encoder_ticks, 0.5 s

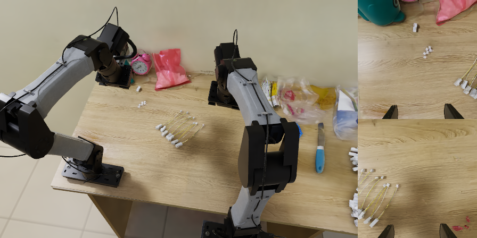R joints 17 96 85 -59 7 19, 336 -69 183, 36 8 -93, 21 -98 -1, 49. L joints -16 65 63 -65 -7 -14, 253 265 206, 41 11 -90, 24 -97 -1, 50. Camera -244 -178 874, 53 25 -81, 43 -90 0
2246,3137,3020,1373,2125,2260,49,1867,2783,2770,1314,1970,1887,50

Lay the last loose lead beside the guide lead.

2237,3108,3026,1374,2125,2215,50,1867,2783,2770,1314,1970,1887,50
